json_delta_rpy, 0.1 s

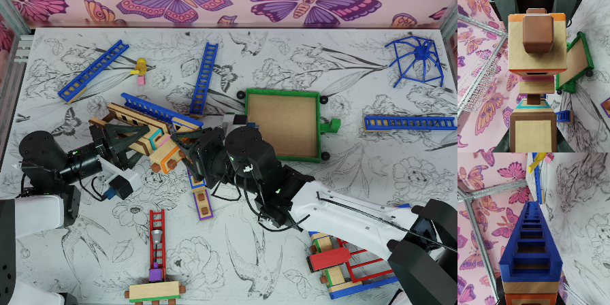R 317 96 187, 50 81 -31, -36 -13 -92, 31. L 338 163 174, 44 -90 -4, -34 -12 -93, 31. Camera 3 2 866, 40 0 -92, 0 -100 0

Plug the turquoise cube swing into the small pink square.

{"right": {"grip": 0.00}, "left": {"grip": 0.00}}
